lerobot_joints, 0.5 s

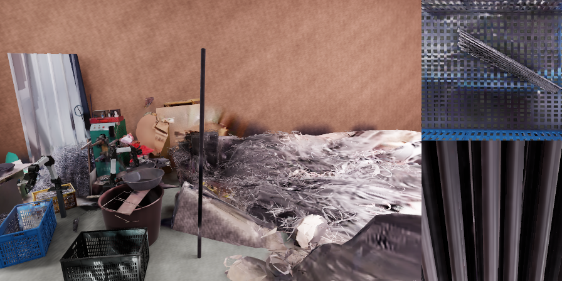R joints -67 97 94 -80 0 2, 124 -614 581, 5 -12 -99, -94 -35 0, 36. L joints 175 103 93 -70 22 68, -363 404 561, -14 38 -92, 96 26 -3, 95. Camera -2707 -1062 1608, 95 -19 -24, -19 -98 0
{"right_j1.pos": -67.4, "right_j2.pos": 96.5, "right_j3.pos": 93.8, "right_j4.pos": -80.1, "right_j5.pos": 0.4, "right_j6.pos": 2.1, "right_grip.pos": 39, "left_j1.pos": 174.9, "left_j2.pos": 102.7, "left_j3.pos": 93.3, "left_j4.pos": -70.5, "left_j5.pos": 21.5, "left_j6.pos": 67.9, "left_grip.pos": 100}

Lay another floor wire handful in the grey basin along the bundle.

{"right_j1.pos": -68.4, "right_j2.pos": 97.5, "right_j3.pos": 92.6, "right_j4.pos": -75.4, "right_j5.pos": 2.1, "right_j6.pos": 1.2, "right_grip.pos": 0, "left_j1.pos": 174.9, "left_j2.pos": 102.7, "left_j3.pos": 93.3, "left_j4.pos": -70.5, "left_j5.pos": 21.5, "left_j6.pos": 67.9, "left_grip.pos": 100}
